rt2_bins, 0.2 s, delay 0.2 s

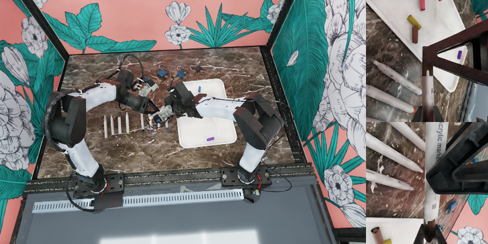R 325 3 90, 53 45 -72, 54 47 70, 11. L 290 59 90, -11 -78 -61, -52 -48 71, 11. Camera -193 -45 888, 47 -1 -88, -6 -100 -2

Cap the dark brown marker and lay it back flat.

0 128 128 128 128 130 128 182 128 128 128 128 128 128 255
